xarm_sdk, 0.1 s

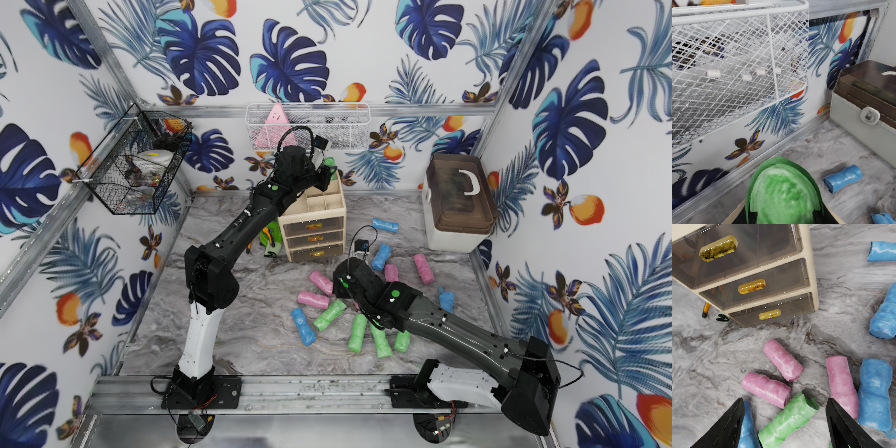R 255 -85 193, 70 28 -66, 9 -95 -31, 61. L 564 -42 315, 75 -59 -30, -62 -79 -1, 25. Camera -116 -58 886, 62 0 -78, 0 -100 0
right.set_servo_cartesian([255.3, -85.1, 193.1, -154.9, -43.3, -12.2])
right.set_gripper_position(552)
left.set_servo_cartesian([564.4, -42.3, 315.0, -177.5, -72.7, -40.4])
left.set_gripper_position(225)

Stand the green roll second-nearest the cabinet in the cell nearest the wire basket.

right.set_servo_cartesian([241.5, -76.3, 175.5, -159.4, -33.5, -21.4])
right.set_gripper_position(556)
left.set_servo_cartesian([562.4, -42.5, 303.7, -177.8, -70.5, -39.6])
left.set_gripper_position(0)
